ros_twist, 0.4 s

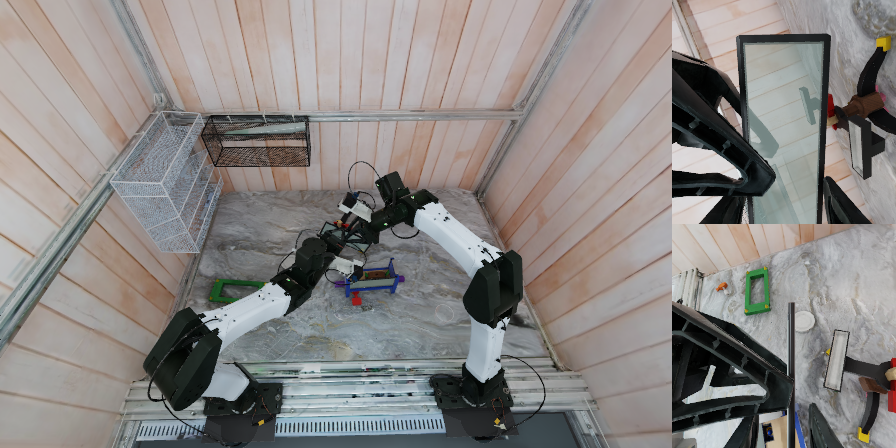R 372 15 225, 3 79 -62, 96 -19 -19, 34. L 369 46 219, 86 -43 -27, -10 38 -92, 55. Camera -117 59 880, 63 -1 -78, -2 -100 0

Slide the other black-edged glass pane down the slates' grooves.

right_twist: {linear: {x: 0.001, y: -0.001, z: 0.000}, angular: {x: 0.00, y: 0.01, z: 0.01}}
right_gripper: {position: 0.035}
left_twist: {linear: {x: 0.000, y: 0.000, z: 0.000}, angular: {x: 0.00, y: 0.00, z: 0.00}}
left_gripper: {position: 0.042}
